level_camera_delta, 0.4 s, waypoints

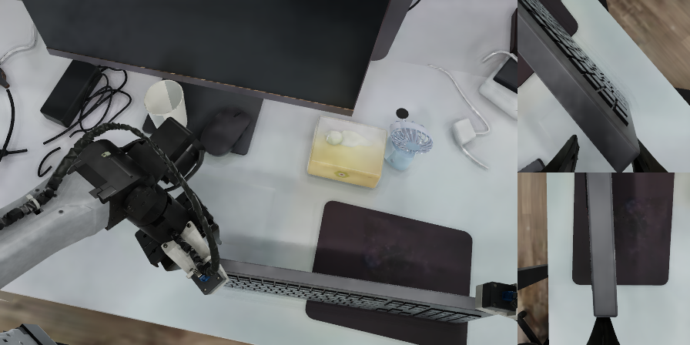R 341 677 81, -39 91 15, 20 -8 98, 0. L -84 692 171, 39 91 -17, -75 20 -62, 50. Camera 811, 0 92 39, 100 0 0

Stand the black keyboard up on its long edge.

R489502489491498505500 L495504469496473507519
